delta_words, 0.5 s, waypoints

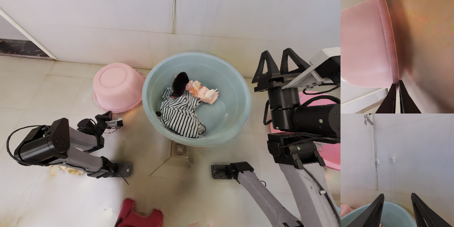R 278 236 257, -11 -33 94, 99 0 12, 57. L -392 698 279, 10 41 91, -6 91 -41, 8. Camera 728, -1 93 37, 100 1 0

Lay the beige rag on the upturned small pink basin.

R tipaway 0 open 1 L right 2 down 1 near 2 tipright 1 open 15
